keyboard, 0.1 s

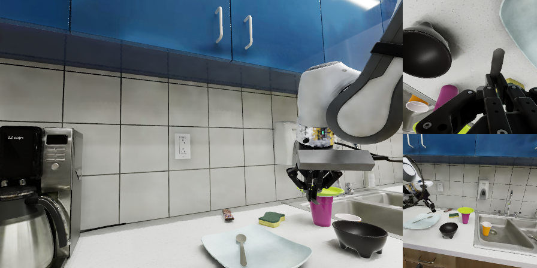R 302 131 563, 11 90 42, -98 3 19, 11. Camera 417, 0 -8 100, 100 2 0

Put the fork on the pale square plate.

> a12 f7 s3 x11
